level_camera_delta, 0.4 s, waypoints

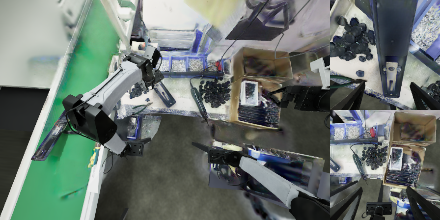R 418 321 126, 3 87 48, 100 0 -7, 95. L -91 524 301, 3 97 25, 84 -16 51, 94. Camera 642, -3 97 23, 100 3 0

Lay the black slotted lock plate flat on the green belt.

R500500500 L507500514507497502501
